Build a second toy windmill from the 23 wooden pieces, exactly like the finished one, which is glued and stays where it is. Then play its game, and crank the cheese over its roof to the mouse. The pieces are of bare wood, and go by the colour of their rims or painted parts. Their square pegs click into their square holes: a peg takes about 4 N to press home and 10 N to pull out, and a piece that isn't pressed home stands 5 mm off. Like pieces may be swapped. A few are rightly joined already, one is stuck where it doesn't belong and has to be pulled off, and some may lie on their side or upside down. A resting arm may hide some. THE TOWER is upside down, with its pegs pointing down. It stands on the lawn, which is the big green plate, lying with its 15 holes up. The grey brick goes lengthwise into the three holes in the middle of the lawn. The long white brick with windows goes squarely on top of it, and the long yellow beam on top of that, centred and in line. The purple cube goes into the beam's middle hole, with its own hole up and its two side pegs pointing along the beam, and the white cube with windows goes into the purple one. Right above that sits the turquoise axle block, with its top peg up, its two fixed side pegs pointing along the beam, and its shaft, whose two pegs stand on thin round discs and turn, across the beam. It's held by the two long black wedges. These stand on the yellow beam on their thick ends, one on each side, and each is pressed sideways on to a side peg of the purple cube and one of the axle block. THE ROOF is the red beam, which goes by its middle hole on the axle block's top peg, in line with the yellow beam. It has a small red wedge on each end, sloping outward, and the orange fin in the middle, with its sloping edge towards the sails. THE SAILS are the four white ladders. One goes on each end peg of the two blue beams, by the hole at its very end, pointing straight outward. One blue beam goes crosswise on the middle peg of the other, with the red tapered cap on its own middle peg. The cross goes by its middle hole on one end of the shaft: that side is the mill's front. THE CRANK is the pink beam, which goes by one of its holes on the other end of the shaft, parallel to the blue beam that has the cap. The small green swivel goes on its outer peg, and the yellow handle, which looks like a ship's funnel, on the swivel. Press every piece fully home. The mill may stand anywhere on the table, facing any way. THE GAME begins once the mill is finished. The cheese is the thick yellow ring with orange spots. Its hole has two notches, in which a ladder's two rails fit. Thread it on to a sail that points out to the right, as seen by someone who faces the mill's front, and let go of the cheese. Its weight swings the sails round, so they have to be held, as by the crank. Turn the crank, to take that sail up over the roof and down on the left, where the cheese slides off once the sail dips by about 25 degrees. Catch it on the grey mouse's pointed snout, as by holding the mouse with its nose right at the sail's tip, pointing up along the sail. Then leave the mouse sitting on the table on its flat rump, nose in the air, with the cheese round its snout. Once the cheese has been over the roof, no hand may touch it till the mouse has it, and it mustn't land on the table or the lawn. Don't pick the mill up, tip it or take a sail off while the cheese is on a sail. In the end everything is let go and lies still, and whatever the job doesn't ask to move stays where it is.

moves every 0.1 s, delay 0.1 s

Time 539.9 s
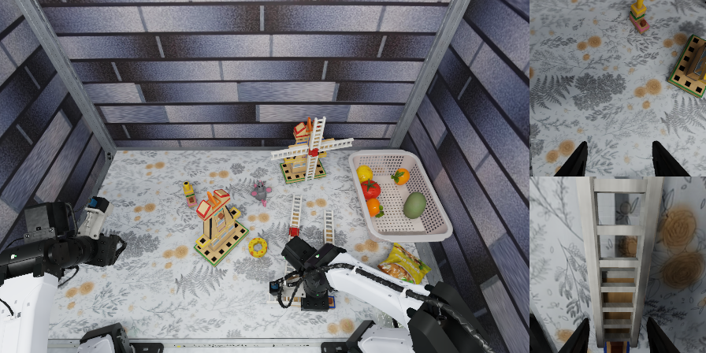C551 R534714313499600500503500600031 L406671334510582556598500482057

R500499500500500500470
R500499500500500500470
R500499500500500500470
R500493500
R500488500
R501474501500503500490
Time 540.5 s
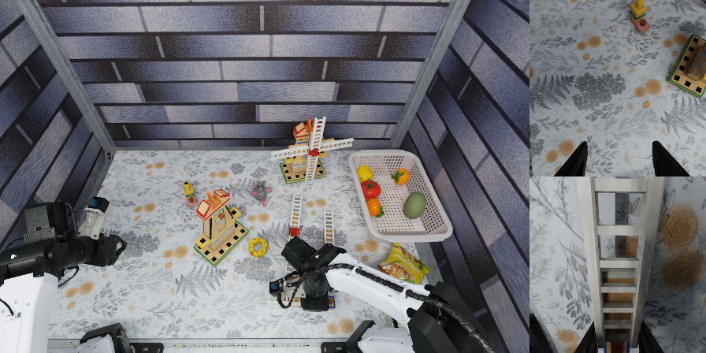C551 R534714312500600500503500600031 L406671334510582556598500482057

R500461502500506501490
R502463508501522501490
R506473509500538501490
R512486510498550499490
R513491514498556500490
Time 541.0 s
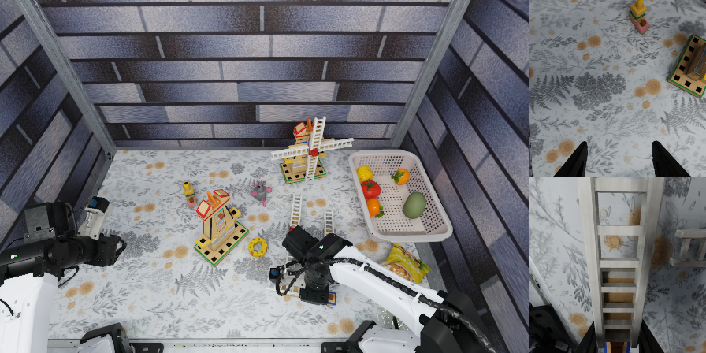C551 R535705315499600501529500596031 L406671334510582556598500482057

R511491519499558500490
R510492521500560501490
R509492523500560501490
R510493524501560501490
R510493525501560501490
